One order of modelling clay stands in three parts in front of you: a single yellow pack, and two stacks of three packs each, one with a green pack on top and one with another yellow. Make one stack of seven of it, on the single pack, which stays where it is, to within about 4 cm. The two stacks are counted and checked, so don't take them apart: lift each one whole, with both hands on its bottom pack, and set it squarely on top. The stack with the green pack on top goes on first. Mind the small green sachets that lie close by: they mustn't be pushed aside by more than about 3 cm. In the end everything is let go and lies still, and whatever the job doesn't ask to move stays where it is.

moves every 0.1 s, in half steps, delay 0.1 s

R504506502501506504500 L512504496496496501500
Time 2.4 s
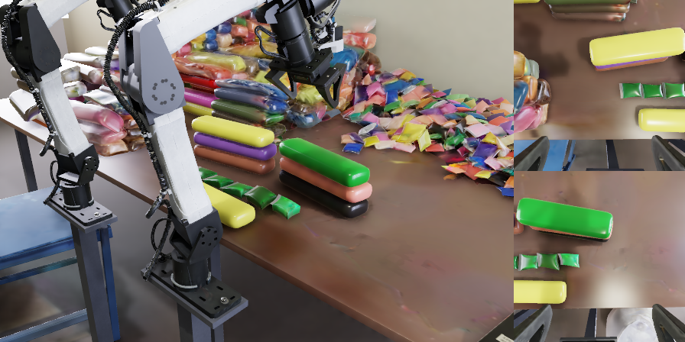C523 R528557471534588533571499429094 L434556561534587536571501430094

R509512505500512510500 L523508490493492501500
R520526512502526522500 L551520478481482502500
R529538518503540533500 L572526466473472501500
R539546523506556543500 L598534456462460500500
R540548525510568551500 L606538447456448499500
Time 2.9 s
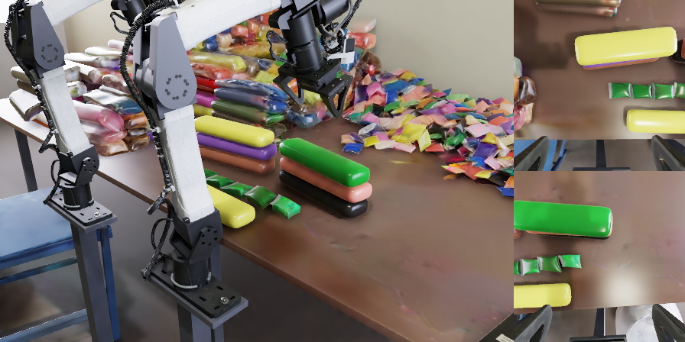C523 R532562474528592529562506422094 L444560558532590529573496432094

R540550525512578554500 L611540443453440499500
R537552524515582557500 L613544439452436497500
R533552525517584558500 L611542438449434497500
R531552526519584559500 L614542435445434495500
R532552528520586561500 L620540433441436496500
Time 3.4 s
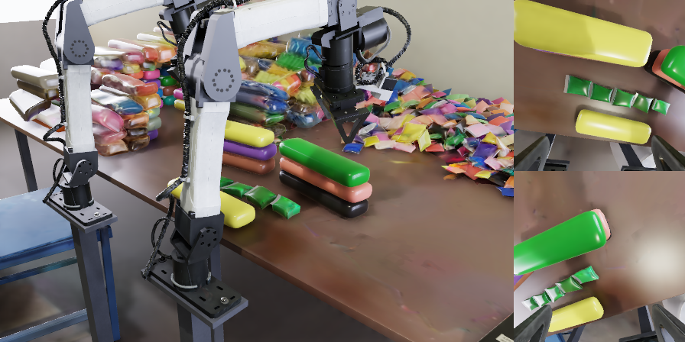C523 R543575480510596525518523404094 L470570548526596512589480459094

R536552533520584564500 L621542428436438497500
R536552536519584566500 L624542425435440498500
R536552536519584566500 L625542419432440500500
R530552535519584569500 L626540418430442502500
R530550535520586571500 L627540415428444503500
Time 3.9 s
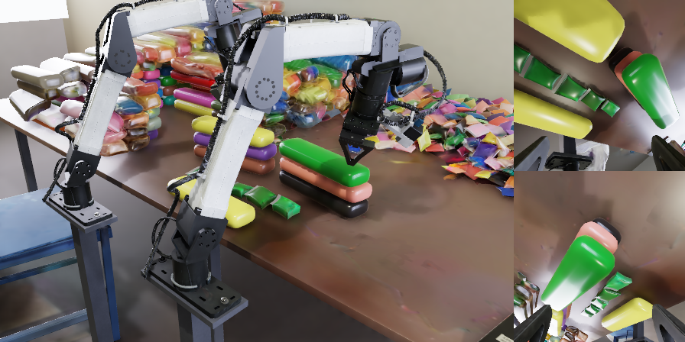C523 R553588486491593534461529412094 L497580538530595489595470500094

R530542535519580566500 L624542415428444506500
R532536534519572559500 L624542415428446506500
R526520530516556546500 L611536421432450505500
R520510525513544536500 L597532426434454504500
R511498517511528524500 L573520440449472500500
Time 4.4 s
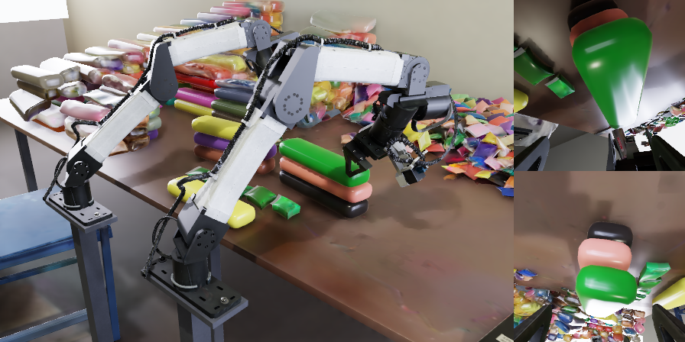C523 R559599491479585548422515439094 L523590526538586466589477540094

R505494509508518517500 L560506453463486491500
R504494505506512513500 L541498468474496490500
R504496502504508512500 L523496474482500494500
R503496500505508509500 L510502477486502498500
R499500498503506510500 L507506479488502501500
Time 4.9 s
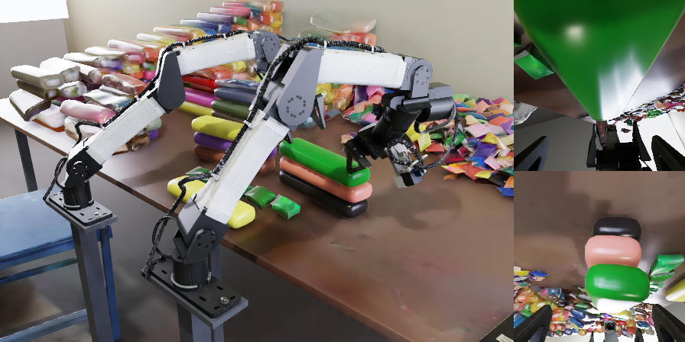C523 R561598493479583552417513446094 L531591522545578457583480552094

R495500497503506510500 L505508481490502500500
R493502498502502509500 L504508482491502502500
R492500499499500506500 L502508483491502502500
R492500499 L500502487
R493498498 L501504492
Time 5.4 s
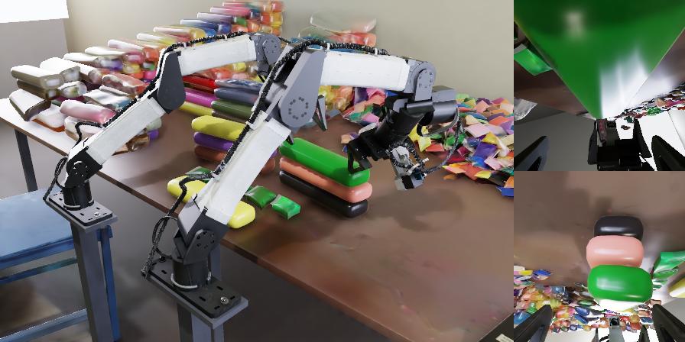C523 R561599493478581554415511448094 L532591520545577454584482552094

R493498498 L500506497
R494498499 L498506501
R497500500 L498506501
L498506501
L498506501
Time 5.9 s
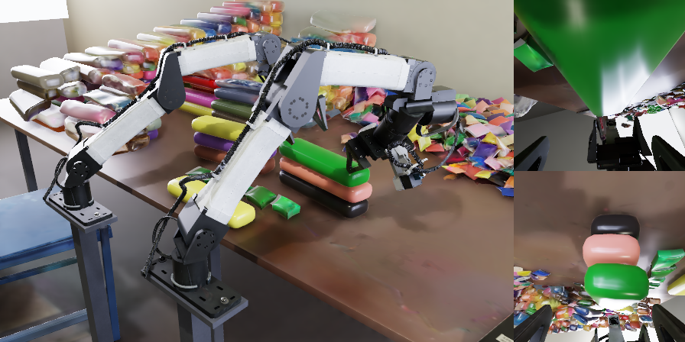C523 R560598493477581554415510448094 L532591519545576453584482552094

L498506501
L498504501
hold
hold
hold
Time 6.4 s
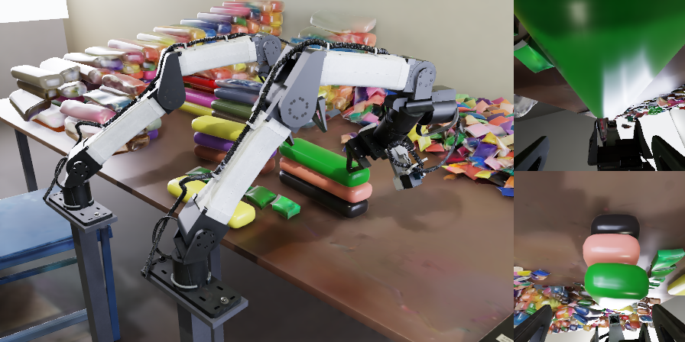C523 R560598493477581554415510448094 L532592519544576453584483552094

R498512501498498501500
R497524500498498504500
R496554498495494507500
R496580498495490509500
R495574497496490508500
R495584497495490507500
R499584498497488502500
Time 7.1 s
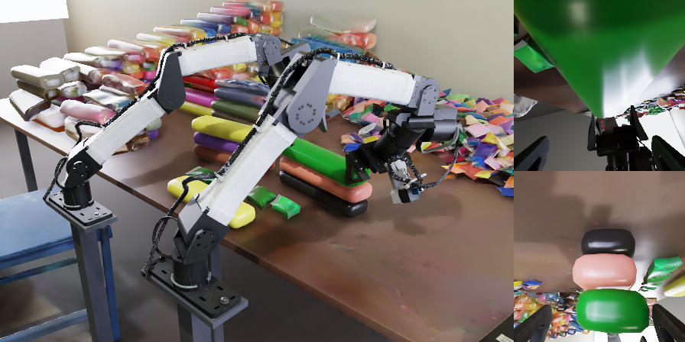C523 R559607492470581551416502446094 L532592519544576453584483552094

R501576502497490500500
R501576502497490500500
R498568501499492498500
R500562503499492496500
R500548503499494496500
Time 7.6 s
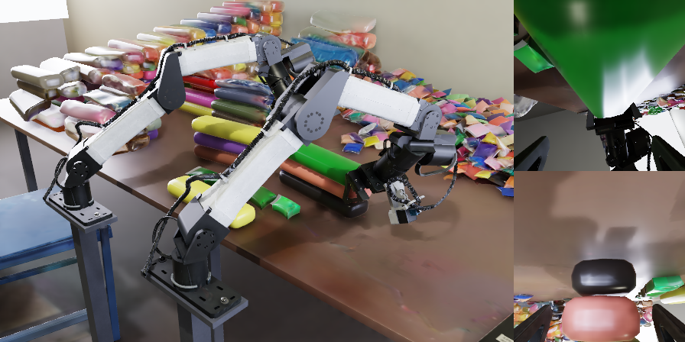C523 R559618492465580549417498444094 L532592519544576453584483552094

R496540508499494496500
R491536512499494496500
R489536511499494496500
R487530513499496496500
R488524514
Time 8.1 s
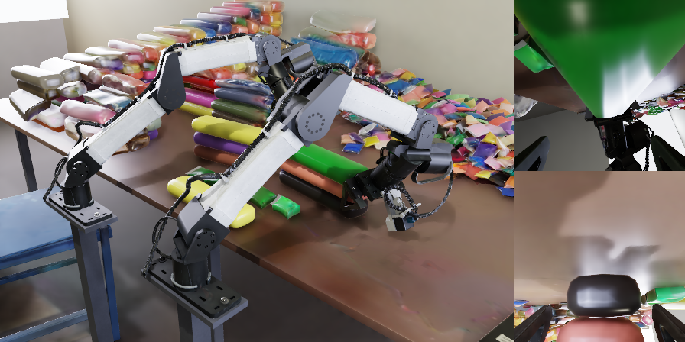C523 R558623493464580548418498442094 L532592519544576453584483552094

R490518516
R491510515
R493506513
R496502508
R499498506
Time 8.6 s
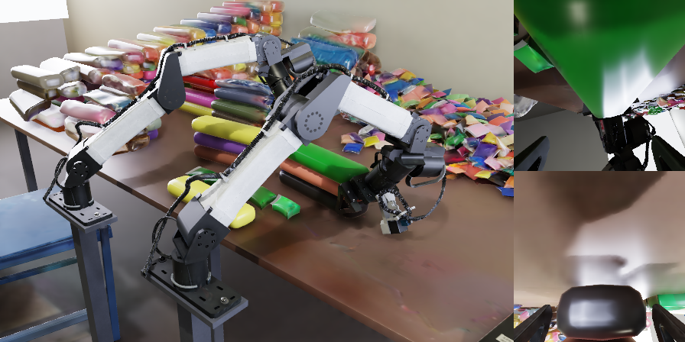C523 R556626495463580547419497441094 L532592519544576453584483552094

R501496504501500494500
R501496504
R501496504
R501496504
R500496503
R500494503
R500494503
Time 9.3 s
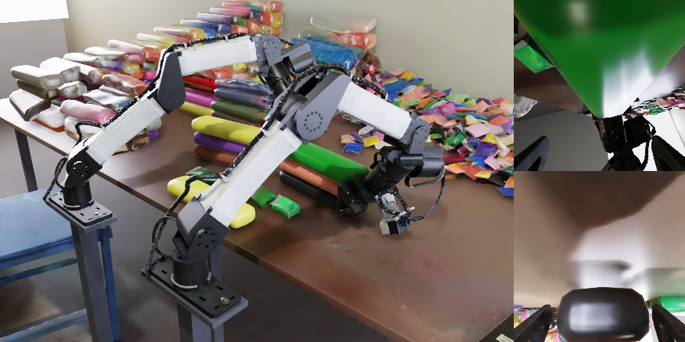C523 R556626496463580548419498441094 L532592519544576453584483552094

R500494503
R500494500
R502494499
R503494498
R503494498
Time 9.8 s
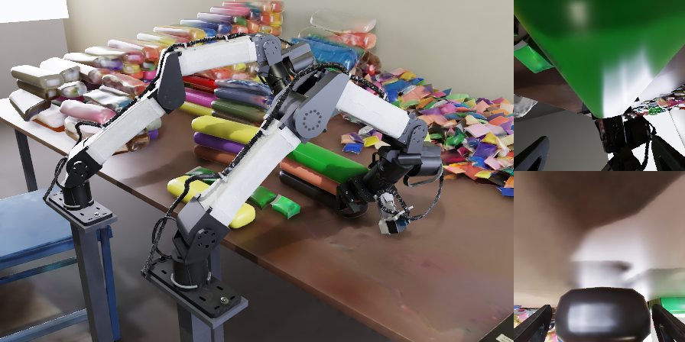C523 R555626496464580547419499441094 L532592519544576453584483552094

R503494498
R502496499
hold
hold
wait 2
R502500499500500500460
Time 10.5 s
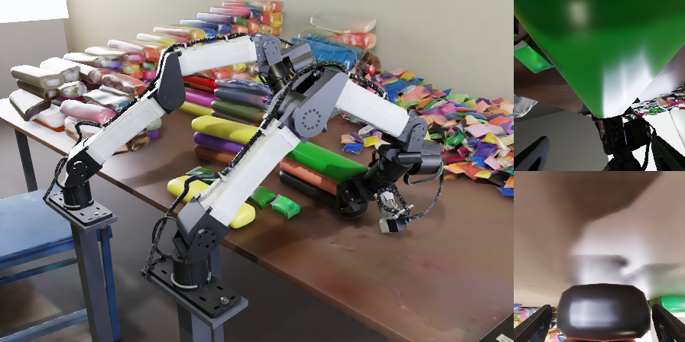C523 R555626496464580548419499441094 L532592519544576453584483552094

R502500499500500500460
R500500500500500500471
R500500500500500500477
R500500500500500500477
R500500500500500500477
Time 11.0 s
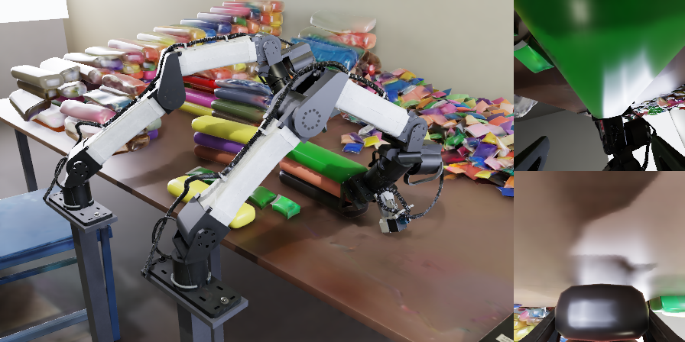C523 R556626496465581548419499441069 L532592519544576453584483552094

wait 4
R501500494
R500500490
R501500476500502500490
R503500465
R504500446498506501490
R507498431498506501490
R511498423500506500490
R513498423499506498490
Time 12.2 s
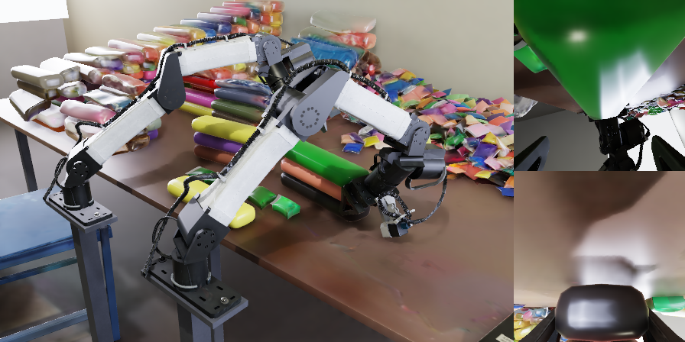C523 R556626491466580549417499444069 L532592519544576453584483552094

R513498426499506498490
R512498432
R509498450
R507496454
R505496455498498501490
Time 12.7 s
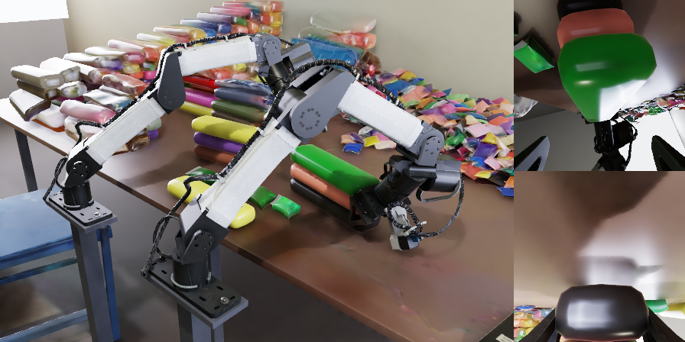C523 R559626481469581550415500448069 L532592519544576453584483552094

R505498455
R503496459500500503490
R504496463
R504496469
R504496469
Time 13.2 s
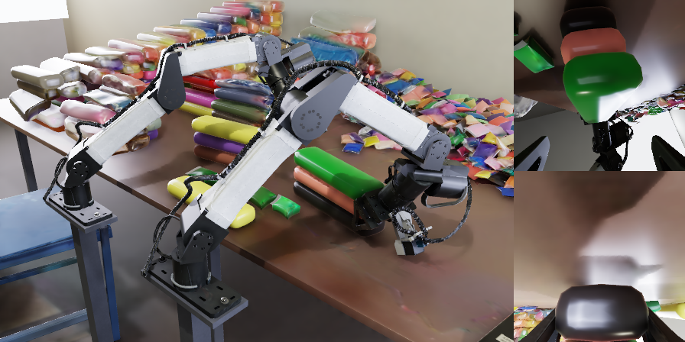C523 R560626476470581550414499449069 L532592519544576453584483552094

R505496471
R506496472
R506496475501498502490
R504496479
R502498483
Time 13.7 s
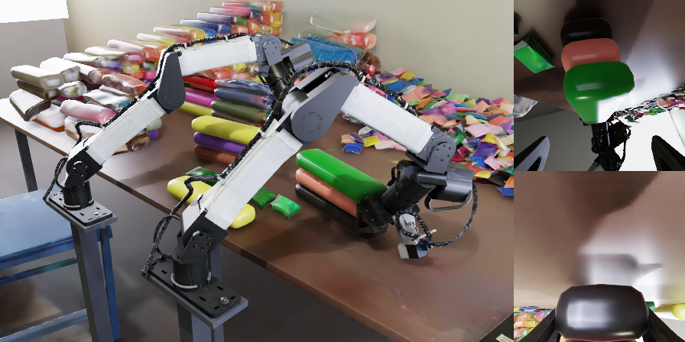C523 R561626473470581550414500449069 L532592519544576453584483552094

R502498486
R501498489
R501498489
R501498489
R500498490
R498500494
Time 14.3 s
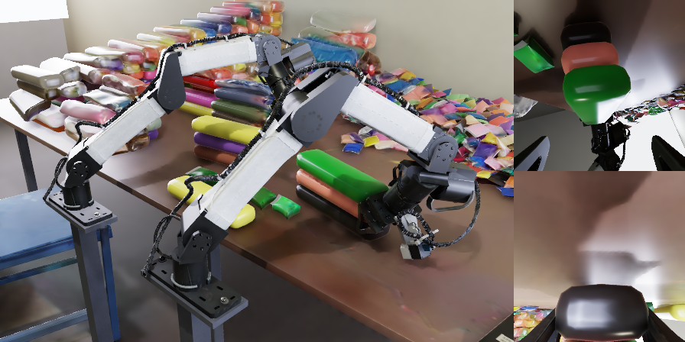C523 R562625471471582550414501448069 L532592519544576453584483552094

R494502499502500506490
R491504505502502506490
R492504506502502506490
R492504506502502506490
R492504506502502506490
R492502506
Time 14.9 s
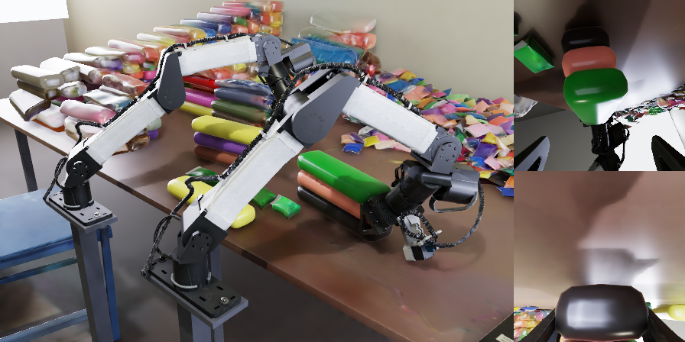C523 R562625470471582549415500448069 L532592519544576453584483552094

R492500506
R493500508
R494500505
R494500505
R494500505
R495500504
R495500504
R497500502
R497500502
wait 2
L502512499501500502500
L503524500501500504500
L504552499499502508500
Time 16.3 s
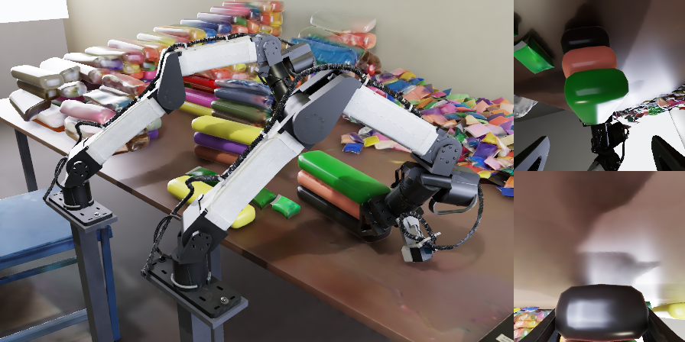C523 R562626470470581550414499449069 L532593519544576453584484552094

L508574497499502511500
L508574497499502511500
L506592495500504516500
L508594494500504516500
L507580492500506513500
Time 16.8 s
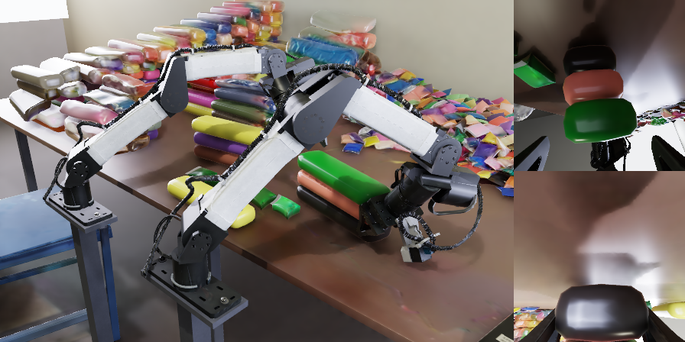C523 R561626470469581550414499449069 L532603520539579452585489552094

L508574491500506510500
L510560490501506504500
L507554489501506504500
L506542488502506503500
L503550488501506504500
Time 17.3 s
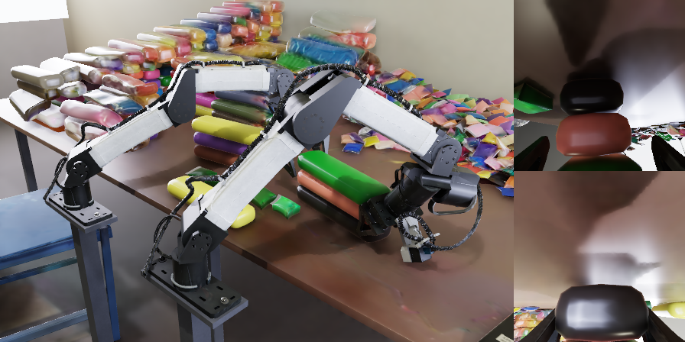C523 R561626470469581550414499449069 L534615520535580452585495552094

L502548486501506504500
L502548486501506504500
L500548487501506504500
L497544487499506506500
L498542484499506506500
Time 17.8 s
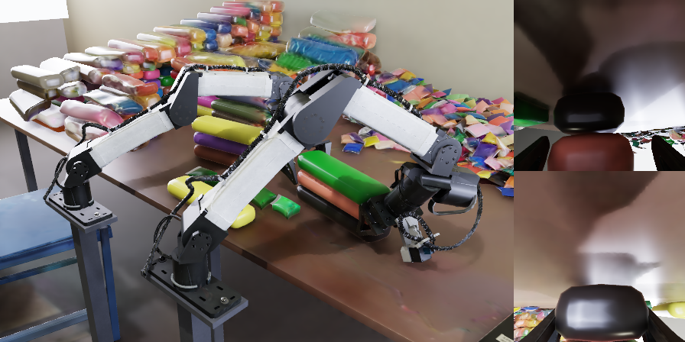C523 R561626470469581550414499449069 L535619520534581452586495552094

L500538480499506506500
L501536479501506504500
L501532476
L501526479
L499524483
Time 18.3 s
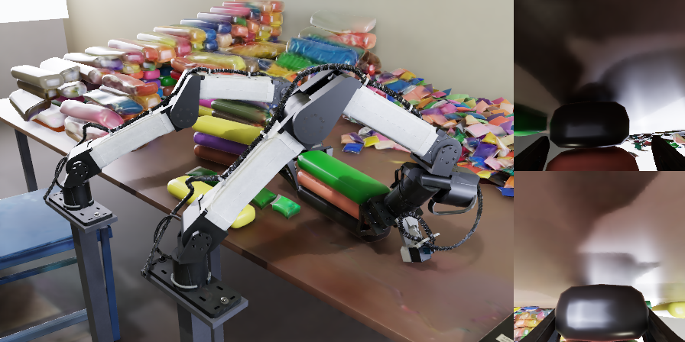C523 R561626470469581550414499449069 L536622518533581451586495550094

L496524488
L496522488
L496522488
L496522488
L496522488
L496520488
L497514490
L498502494
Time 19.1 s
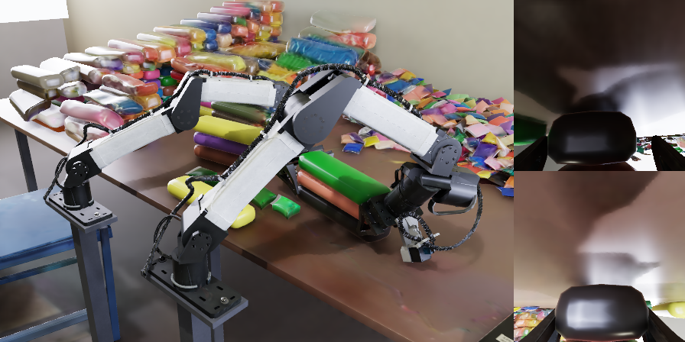C523 R561626470469581550414499449069 L535625517531582452587496550094

L499496496
L499496496
L500494497
L500496497
L500494497
L500494497
L500494497
L500494497
L500494497
L502494499
L502494499
L502494499
L502494499
L502494499
L502494499
L502494499
L498494497499500498460
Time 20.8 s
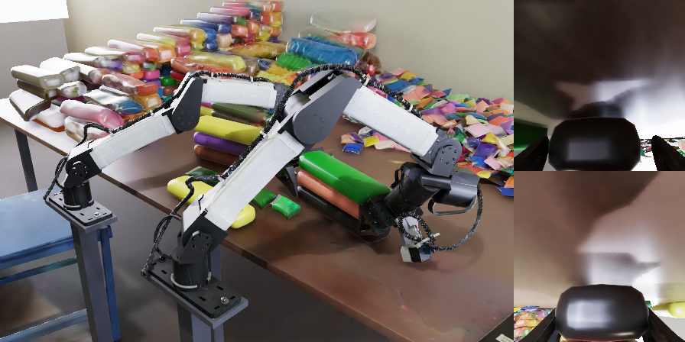C523 R561626470469581550414499449069 L535626516530582451587497550094

L498496497499500498460
L498494497499500498471
L502492499500500497475
L500492497500500497475
L500492497500500497475
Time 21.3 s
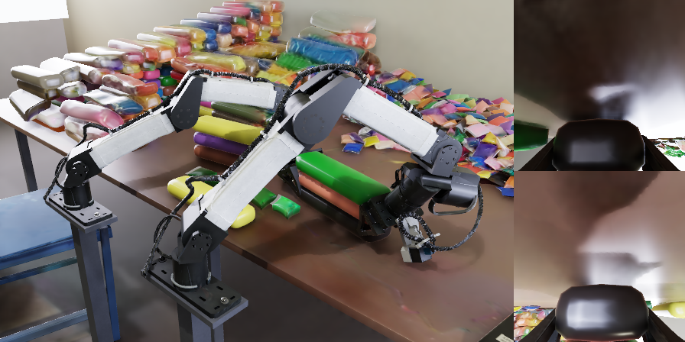C523 R562626470469581551414499449069 L535627516530582451587498550070

R497494500 L499488498
R496488498 L500480497
R493472495 L495466494
R488458491 L491450492
R479442486 L482434486
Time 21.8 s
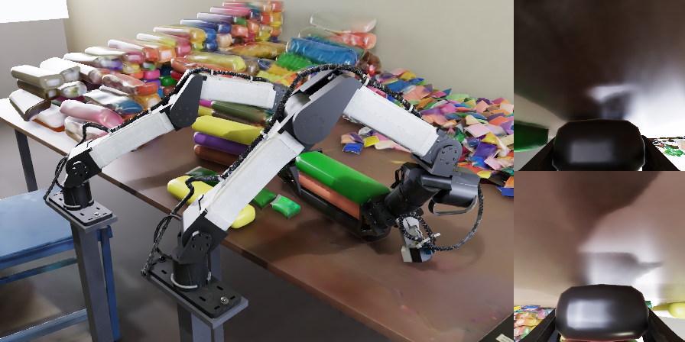C523 R562626470469581551414499449069 L535626516531582451587497550070

R470426481 L474420480
R463416478 L470410478
R463414478 L471410477502502493490
R471430482501500494490 L481426479502502493490
R478450485 L486442483502502493490
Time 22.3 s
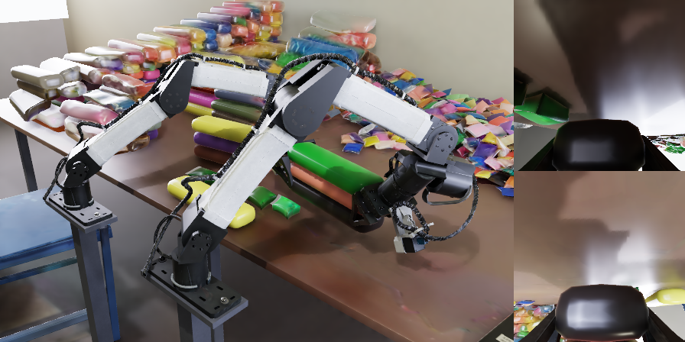C523 R556618468467580550414497448069 L529619514529582451586500551070

R484466490 L493460488501502494490
R488474491 L495466491
R493472495 L499464493502502493490
R493470495 L501464494502502493490
R493470495 L501464494502502493490
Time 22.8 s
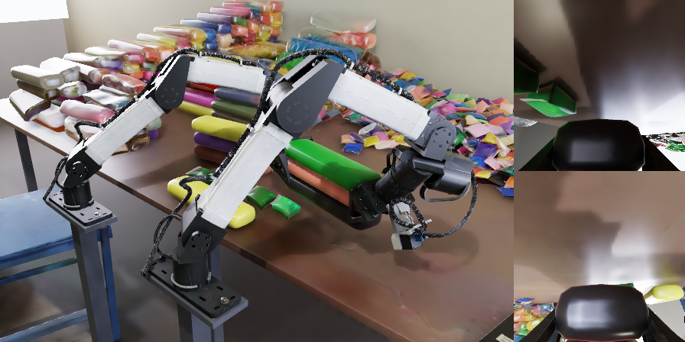C523 R555616466467580550414497448069 L527617512529582451586500551070

R493470495 L501462494502502493490
R493474498 L501466494502502493490
R494482499 L500474497
R496494501 L498486501
R496506501 L498496501
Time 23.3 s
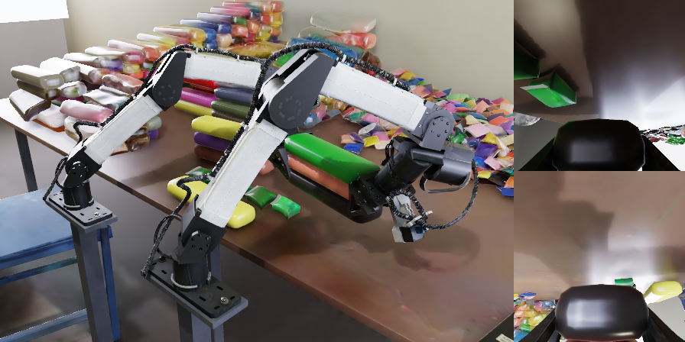C523 R554612466470581550414500449069 L528613512531581451587497550070

R497508500 L500498500
R497508500
R498508501
R498506501
R490502497 L492494499
R482498496 L482490496
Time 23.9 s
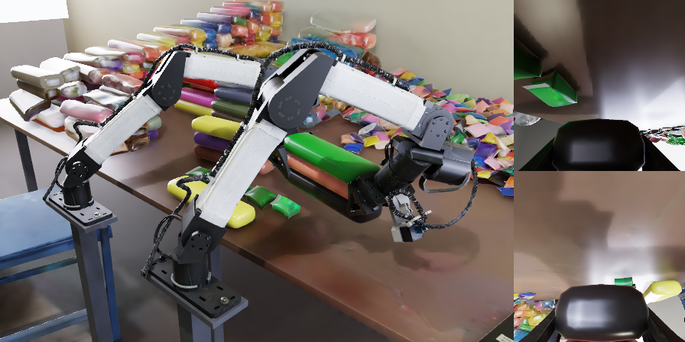C523 R554612466470581550414499449069 L527613512531582451587497550070

R459490494500496500490 L458484495500498497490
R448478495501496494490 L445474492501496494490
R440470499501496492490 L436468497501496489490
R442470507501494489490 L440470504502496486490
R453480512501494489490 L449480510502496486490
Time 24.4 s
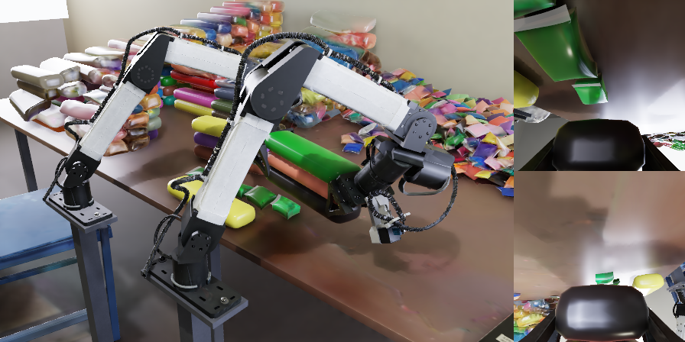C523 R542610464464579549415495447069 L513610509528583452585502552070

R452492520500494490490 L447490516501494489490
R453498524501494489490 L445496521501494489490
R457498529501494489490 L449498522501494489490
R458496533501492489490 L449496525502494486490
R458496538503492488490 L448496528502492486490
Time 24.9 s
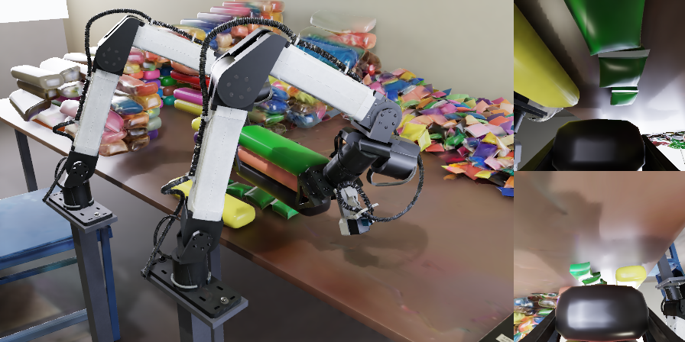C523 R527607466461579547418494442069 L496607510530583453582502557070

R460500537503492488490 L451498528502492486490
R457500539501492489490 L448496531501494489490
R457500542503492488490 L448496534503494488490
R461500541501492489490 L452498533501494489490
R455502540503492490490 L446498532501494489490
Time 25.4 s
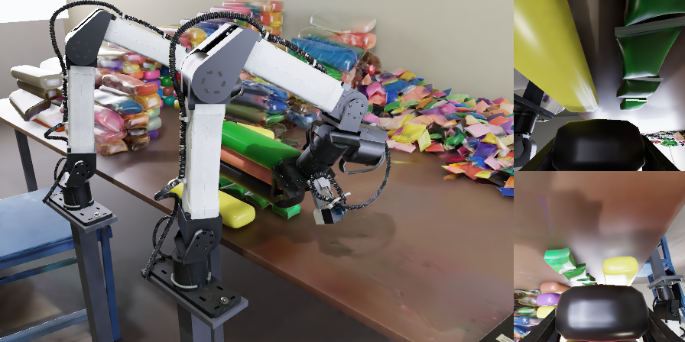C523 R514606472459579545423496437069 L481606514534583456578501562070

R451502541501494492490 L444500532500494490490
R450504537499494493490 L442500530500496490490
R447504539499496493490 L441500531498496491490
R447504539499496493490 L444500532498498491490
R450506537499496493490 L445500531498498491490
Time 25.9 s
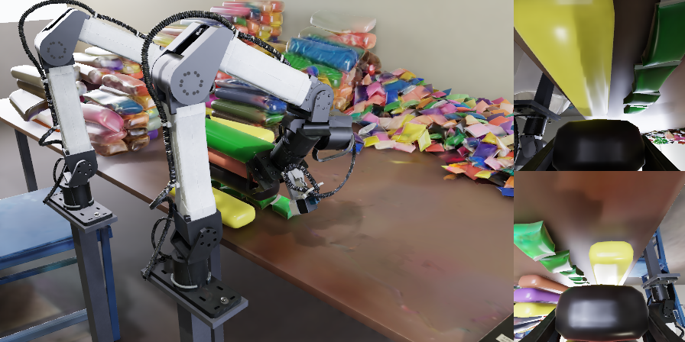C523 R501605479458580543426498432069 L466605518538583459574499567070

R473506527 L470500521498500491490
R480512523 L479506519499500493490
R483518521 L482510519499500493490
R480520523499498496490 L478514520498500491490
R483516524 L482510519498500491490
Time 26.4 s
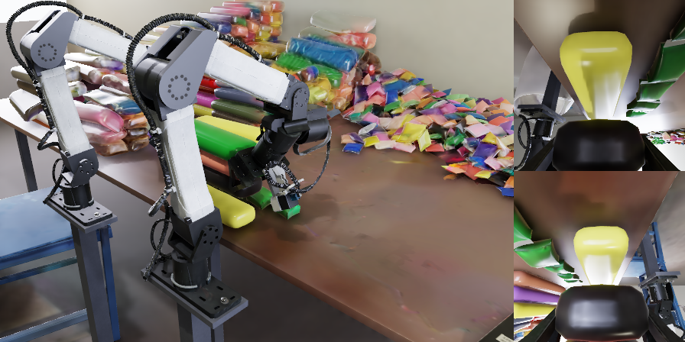C523 R493606483457580542428498431069 L456606521539583460573499568070

R496512521501500494490 L495506517498500491490
R501516517502502493490 L502508516500502490490
R504518515502500493490 L506512513500502490490
R502522516502500493490 L504516515500502490490
R505522519501500492490 L507516515500502490490
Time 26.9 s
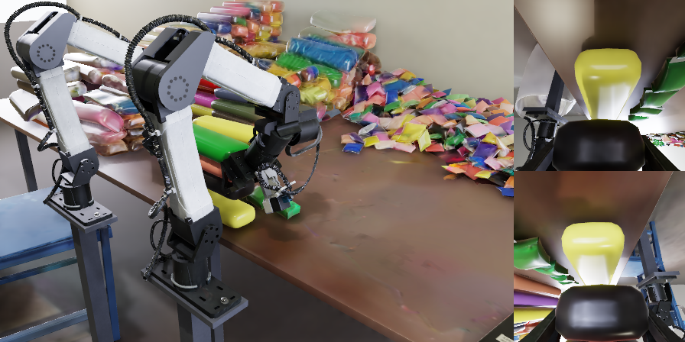C523 R489608484456580541428496430069 L452608522538583459572501569070

R510522520503500490490 L511516517501502489490
R515522519504500489490 L515516516503502488490
R516520518504500489490 L518512516503502488490
R516516518503500490490 L518508516501502489490
R516512518503500490490 L518506516501502489490
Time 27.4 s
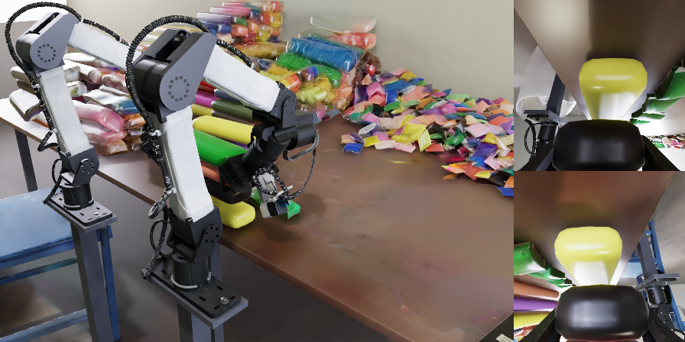C523 R488610484455580541429496430069 L451610522538583459572501569070

R516510518503500490490 L518504516501502489490
R516510518503500490490 L517504515501502489490
R516510518503500490490 L517504515501502489490
R516510518503500490490 L517504515501502489490
R515510516503500490490 L517504515501502489490
R516514518503500490490 L518508516500502487490
R519518518503500490490 L518512519497502487490
R519524518503502490490 L519516521497502487490
R520528520501502492490 L520520520497502487490
R519526518501502492490 L520520520497504487490
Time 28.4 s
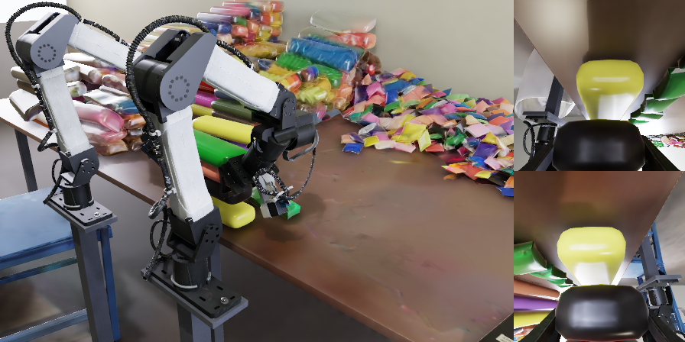C523 R488611484456580542429497430069 L451611522539583460572500569070

R521526517501502492490 L522520518496502488490
R521526517499502493490 L522522518496502488490
R521524517499500493490 L521520517497502490490
R520522515499500493490 L520516515497502490490
R520518515499500493490 L518512516497502490490
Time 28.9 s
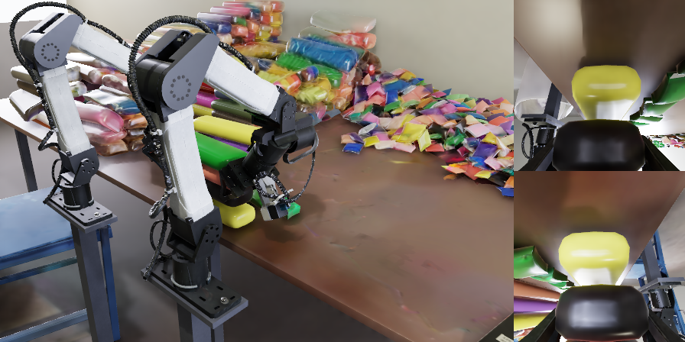C523 R489612485457580542428498430069 L452612523539583460573499569070

R518518514499500493490 L517512515497502490490
R518518514499500493490 L517512515497502490490
R517518515499500493490 L517512515497502490490
R517514512501500494490 L517508512497502490490
R513508507501500494490 L513502507497502490490
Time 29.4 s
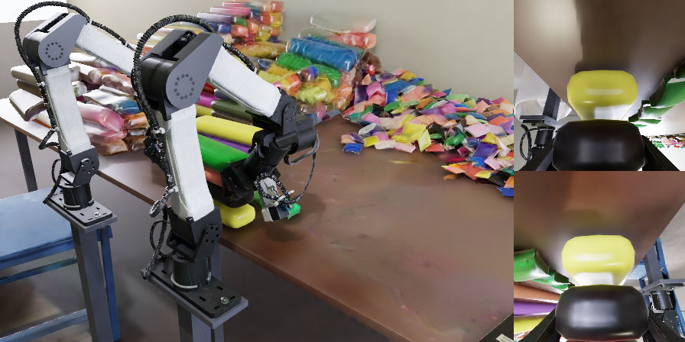C523 R489614486457580542428497431069 L452614524539582459573499569070

R511504504 L510496503498502491490
R507502499 L506494498497502492490
R504502499 L505494496498502494490
R503502498 L503494495
R503502498 L503494495
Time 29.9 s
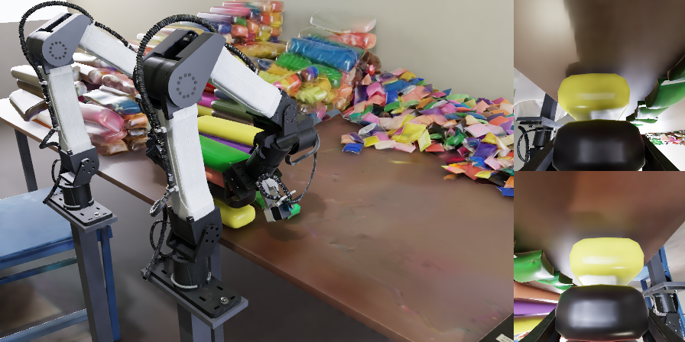C523 R490614487458580543428499431069 L453615525541581459573497569070

R503502498 L502494496
R503502498 L503494498
R503502498 L503496498
R503502498 L503496498
R503502498 L503496498
L503496498
L503496498
R501502494499502498490 L502498496
R498504491502502499490 L499502493498500501490
R498510491 L499506493
R495514491 L498510491
